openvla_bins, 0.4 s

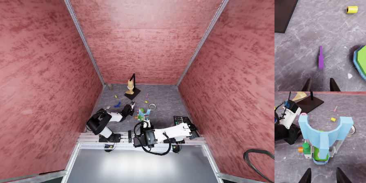R 68 258 657, -6 -31 95, 100 -7 4, 36. L -54 207 912, 39 -10 92, 86 40 -32, 27. Camera 873, 1 -64 -77

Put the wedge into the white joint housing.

128 123 147 128 127 135 99 128 128 128 128 128 128 76
